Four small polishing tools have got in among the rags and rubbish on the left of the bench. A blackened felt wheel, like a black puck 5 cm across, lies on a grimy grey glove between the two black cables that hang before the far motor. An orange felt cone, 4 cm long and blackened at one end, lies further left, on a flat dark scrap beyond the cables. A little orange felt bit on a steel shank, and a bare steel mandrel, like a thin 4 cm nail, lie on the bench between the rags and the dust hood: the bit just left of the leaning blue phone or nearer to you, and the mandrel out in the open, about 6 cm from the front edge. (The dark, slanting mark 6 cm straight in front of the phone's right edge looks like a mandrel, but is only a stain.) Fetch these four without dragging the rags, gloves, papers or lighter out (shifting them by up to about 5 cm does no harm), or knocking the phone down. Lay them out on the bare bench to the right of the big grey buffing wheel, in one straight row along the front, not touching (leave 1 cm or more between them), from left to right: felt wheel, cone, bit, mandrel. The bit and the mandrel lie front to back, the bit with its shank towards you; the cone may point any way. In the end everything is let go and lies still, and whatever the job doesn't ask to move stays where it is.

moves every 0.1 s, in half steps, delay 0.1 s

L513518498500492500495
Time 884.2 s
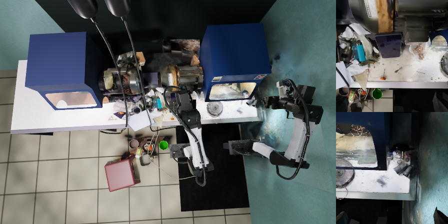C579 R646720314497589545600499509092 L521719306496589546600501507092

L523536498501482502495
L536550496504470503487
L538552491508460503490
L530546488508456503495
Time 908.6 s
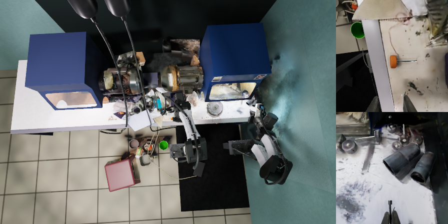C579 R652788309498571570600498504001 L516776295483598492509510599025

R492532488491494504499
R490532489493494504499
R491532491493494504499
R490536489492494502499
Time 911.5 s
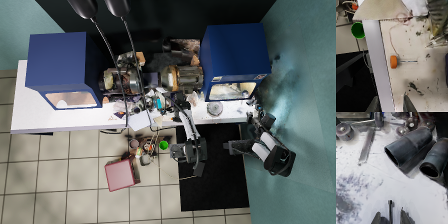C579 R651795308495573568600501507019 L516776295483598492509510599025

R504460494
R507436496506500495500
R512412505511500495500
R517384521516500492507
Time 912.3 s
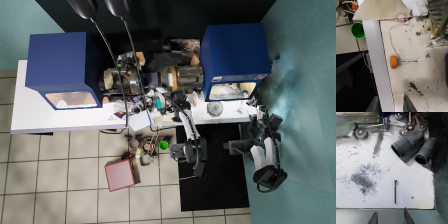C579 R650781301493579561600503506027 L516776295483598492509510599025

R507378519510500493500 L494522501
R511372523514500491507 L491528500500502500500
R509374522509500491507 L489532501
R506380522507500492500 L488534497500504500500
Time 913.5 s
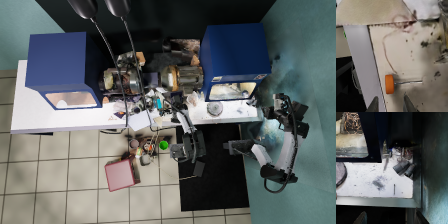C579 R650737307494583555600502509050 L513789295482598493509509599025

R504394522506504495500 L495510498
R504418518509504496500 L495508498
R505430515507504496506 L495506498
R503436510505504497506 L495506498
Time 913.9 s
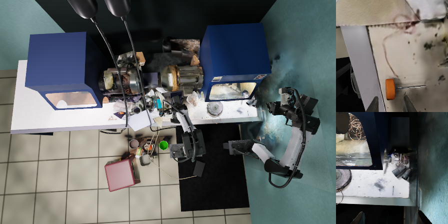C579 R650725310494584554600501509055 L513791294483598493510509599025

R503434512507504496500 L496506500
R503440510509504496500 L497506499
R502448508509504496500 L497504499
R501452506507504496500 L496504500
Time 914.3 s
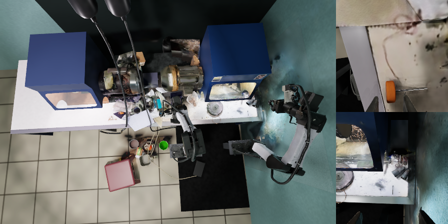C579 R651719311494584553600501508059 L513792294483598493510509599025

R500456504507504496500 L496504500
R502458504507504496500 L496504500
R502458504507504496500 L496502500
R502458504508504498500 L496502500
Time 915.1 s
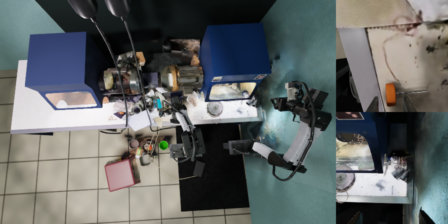C579 R651714312495585553600501508059 L512792294483598493510509599025

R500476500507502496500
R500476500507502496500
R500480500505502497500
R499488498
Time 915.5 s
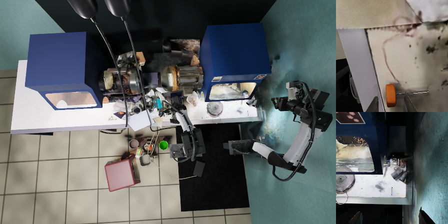C579 R651712313496584555600500507059 L512792294483598493510509599025

R499494498
hold
hold
hold
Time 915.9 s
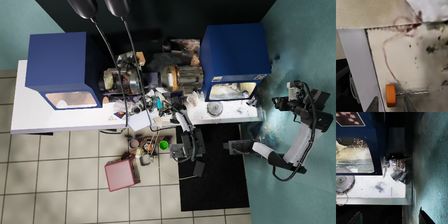C579 R651711312497583555600500507059 L512792294483598493510509599025

L500500500500500500475
L500500500500500500475
L500500500500500500493
L500500500500500500493
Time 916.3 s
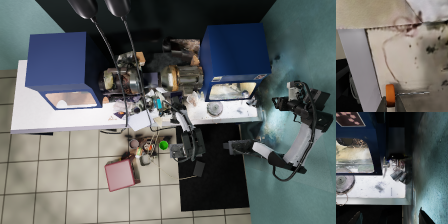C579 R651711312497583555600500507059 L512792294482598493510509599008

L500500500500500500493
L500494500
L500490500
L501478497
L500464500
L498442501
L495422513508500503493
L493412521513500505493
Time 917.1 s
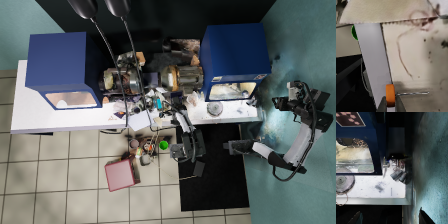C579 R651711312497583555600500507059 L513789291484598488510514598008

L492412520513500505493
L494436516512500503493
L494458519511502504493
L496472515508502503493
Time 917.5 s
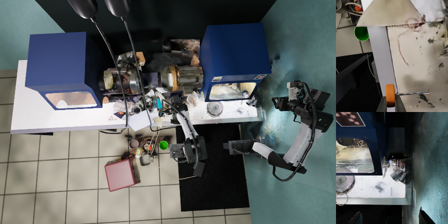C579 R651711312497583555600500507059 L512780291483598490510512599008

L498476514508502503493
L496476515508500503493
L496476515508500503493
L497478512507500501493
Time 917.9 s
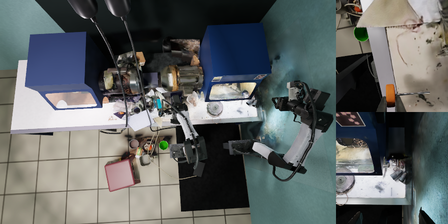C579 R651711312497583555600500507059 L512779292483598491510511599008

L499486507
L500494504
hold
hold
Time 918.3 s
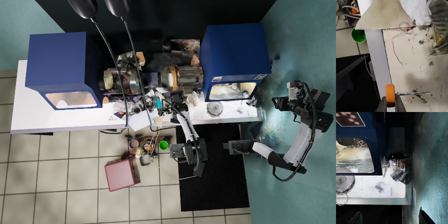C579 R651711312497583555600500507059 L512777293482598493510509599008

hold
L513496500501510502493
L526490503504518505493
L544482503507530510493
L558480501508540512493
L564484495504544513493
L563488492503544514493
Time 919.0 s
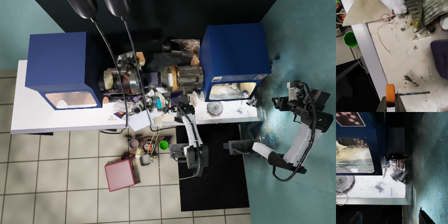C579 R651711312497583555600499507059 L518772296478598503523502597008

L562494490503544514493
L559496489503544516493
L560498491503546514493
L560500491501546515493
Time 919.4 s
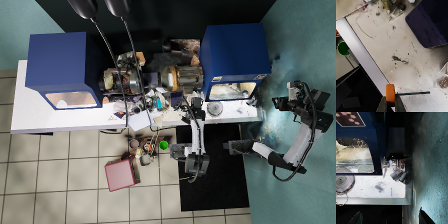C579 R651711312497583555600499507059 L530768297475596515547498588008

L560504491501546515493
L558508492503548514493
L559510493502548513493
L561510497503548512493
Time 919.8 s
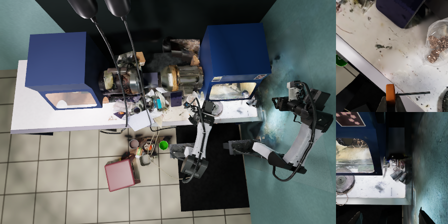C579 R651711312497583555600499507059 L543765297476593527572498570008

L562514499503548512493
L564516498503548512493
L563518496501550511493
L563520496501550511493
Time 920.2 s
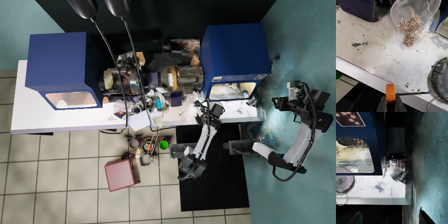C579 R651711312497583555600499507059 L555764298482591537587498548008

L563524496499552512493
L563528496498552514493
L564530495498552514493
L565530497498552514493
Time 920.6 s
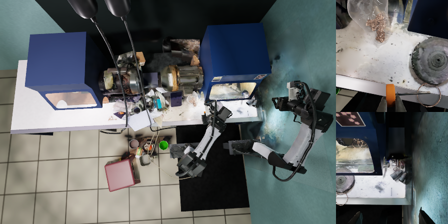C579 R651711312497583555600499507059 L566764299491589545597498523008

L567528496500554513493
L568528498500554513493
L570526497501556511493
L572528496498556510493
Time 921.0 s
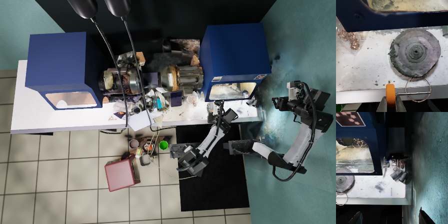C579 R651711312497583555600499507059 L577765301500587549600502497008

L576526496500556509493
L578528495500558509494
L581522498501558506493
L580520499501558506494
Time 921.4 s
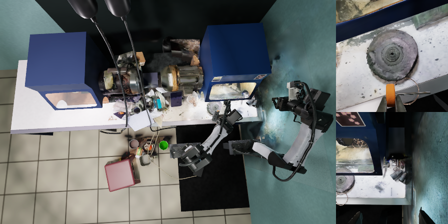C579 R651711312497583555600499507059 L586767301509586550597505474007

L582520500503560505494
L584520499503560505493
L584522499503560505494
L586522498504562505494
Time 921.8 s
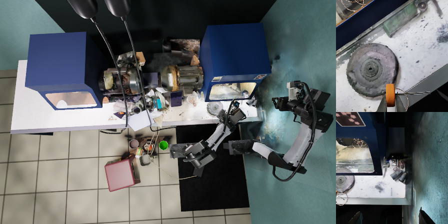C579 R651711312497583555600499507059 L599769303521585549584509447007

L586524498504562505494
L585526496504562503494
L585526496505562502494
L584526495505562502494
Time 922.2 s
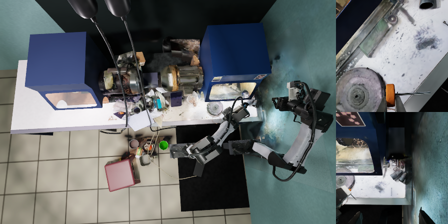C579 R651711312497583555600499507059 L608771306531583546570513429007

L584528495505562502494
L584528495505562502494
L586528494504564500494
L586528494504564500494
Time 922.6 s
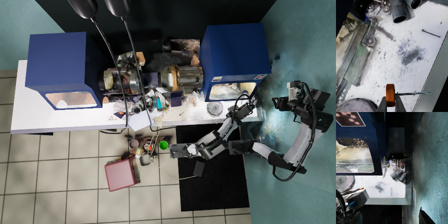C579 R651711312497583555600499507059 L621774308542582539545518412007

L588536497504562500494
L589544499504560500494
L576556501500546500494
L560560500496532502494
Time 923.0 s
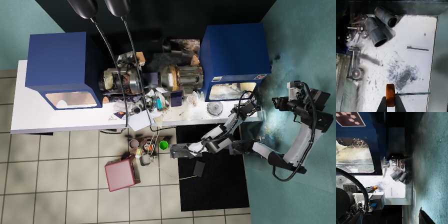C579 R651711312497583555600499507059 L631778310550581530522522405007

L547554497494522501494
L538548495494516501494
L531544491493512499494
L526542490491508500494
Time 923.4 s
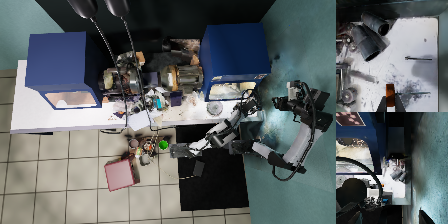C579 R651711312497583555600499507059 L638785313550583524511522403007

L523540489491508500494
L522534487493508499494
L517534485493508499494
L514536482491506500494
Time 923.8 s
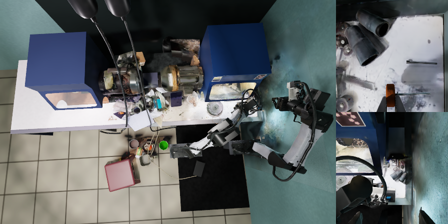C579 R651711312497583555600499507059 L639789314549584523510521403007

L514538482491506500494
L514536482491506500494
L515528481493506499494
L516522483494506496494
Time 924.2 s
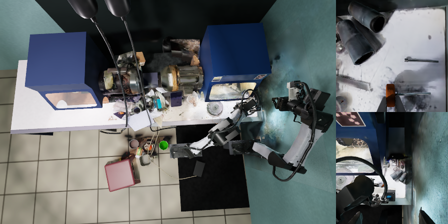C579 R651711312497583555600499507059 L639792314548585522509520402007

L516520483494506496494
L516520483494506496494
L514520482492506497494
L512518483493506499494
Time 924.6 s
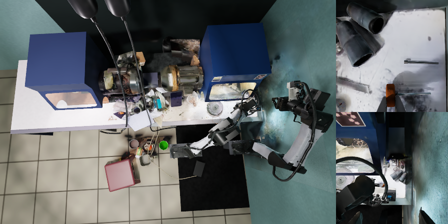C579 R651711312497583555600499507059 L639792313549585521509519402007

L508510489
L505510491
L499510494
L498510496
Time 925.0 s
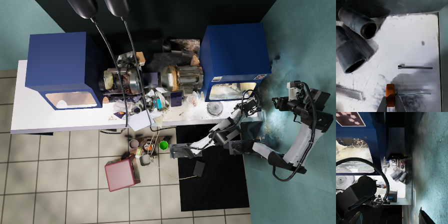C579 R651711312497583555600499507059 L641793312550584519507518402007

L496510497
L496510497
L495508498
L496508497
L496508497
L495508498
L495508498
L495508498
L495508498
L497502499
L500498500
L500498500499498503518
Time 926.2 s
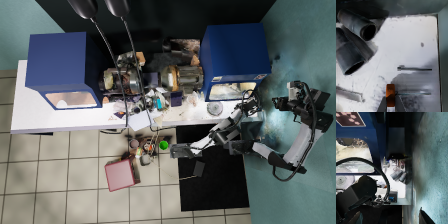C579 R651711312497583555600499507059 L641793312551584518507517402007

L500498500501498502518
L501496502502498499513
L503488505
L503488505
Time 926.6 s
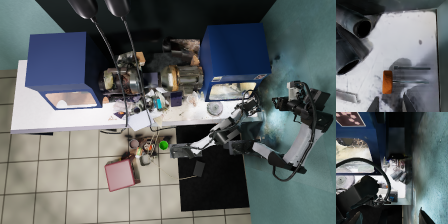C579 R651711312497583555600499507059 L641794311549585517506516401024

L503488505
L501482506
L502474508505498496500
L503464510506498495500
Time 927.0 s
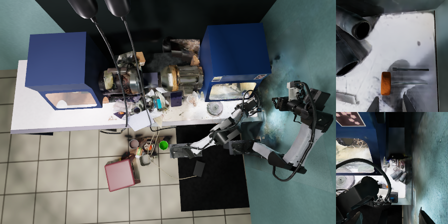C579 R651711312497583555600499507059 L642794311549585517506516401024

L503452512507498492500
L506438513510498488500
L509424514512498488500
L495418504509490491500
L480418496506484499500
L456422479500474509500
L443426470496464515500
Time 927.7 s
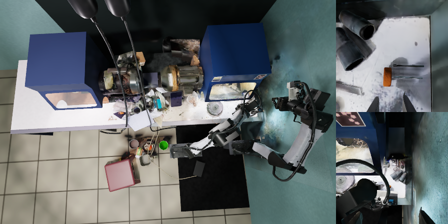C579 R651711312497583555600499507059 L640789309547586518509516402024

L456436483500470509500
L455434486502466508500
L441438480497462512500
L453442485500468509500
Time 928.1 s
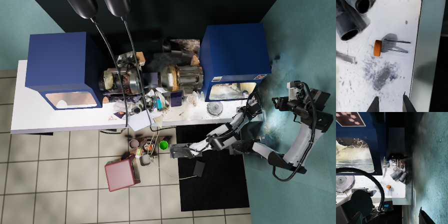C579 R651711312497583555600499507059 L632785303534592519519513403024

L451438491504464505500
L437440489503460505500
L438446488503464505500
L436446496506462499500
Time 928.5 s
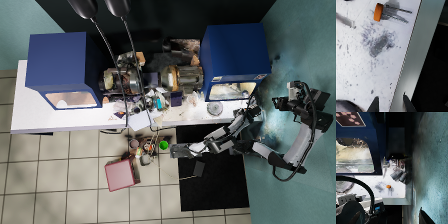C579 R651711312497583555600499507059 L623781298522595520533512406024

L425452497507460496500
L419458497505460497500
L416458505508460494500
L409464513509458491500
